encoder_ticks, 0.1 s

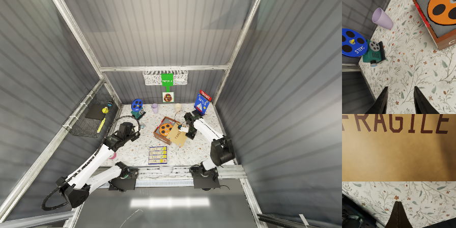R joints 19 87 67 -70 1 -40, 244 -219 124, 0 0 -100, 87 -50 0, 0. L joints -29 52 49 -41 -13 38, 263 204 218, 72 -14 -68, -63 -53 -56, 36. Camera -135 -67 901, 63 1 -78, -2 -100 -2
2266,3041,2812,1253,2060,1590,0,1719,2644,2607,1587,1899,2476,36

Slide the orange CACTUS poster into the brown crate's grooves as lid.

2266,3041,2812,1253,2060,1590,0,1794,2655,2647,1526,1973,2511,36
